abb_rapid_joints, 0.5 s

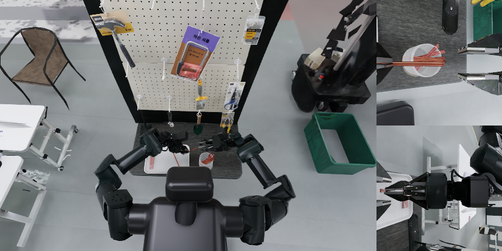R joints -27 -40 37 -94 -29 16 62, 460 -67 272, 2 93 -38, 100 -2 0, 24. L joints -45 34 -60 -96 13 39 -56, 462 26 197, -1 -62 -79, -100 2 0, 3. Camera -160 -28 1394, 56 3 -83, 3 -100 -2
T_ROB_R: MoveAbsJ [-27.5,-40.1,37.3,-94.2,-29.2,15.6,61.7], vmax, fine, tool0;
T_ROB_R: g_MoveTo 24.3;
T_ROB_L: MoveAbsJ [-44.6,34.2,-60.1,-96.0,13.3,39.0,-56.3], vmax, fine, tool0;
T_ROB_L: g_MoveTo 3.1;

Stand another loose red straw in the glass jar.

T_ROB_R: MoveAbsJ [-27.1,-36.3,39.5,-90.8,-26.4,13.4,60.3], vmax, fine, tool0;
T_ROB_R: g_MoveTo 24.1;
T_ROB_L: g_MoveTo 0.2;
